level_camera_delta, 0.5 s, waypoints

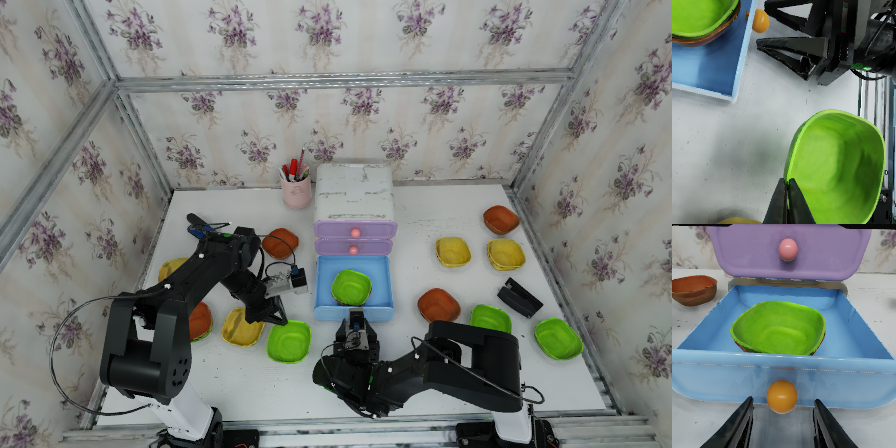R 47 840 382, 0 28 96, 100 -1 0, 47. L -119 776 362, 53 82 -21, 19 -36 -91, 4. Camera 877, 0 77 64, 100 0 0

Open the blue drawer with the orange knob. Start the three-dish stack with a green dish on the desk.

R500494502500500500501 L499509494501503501496
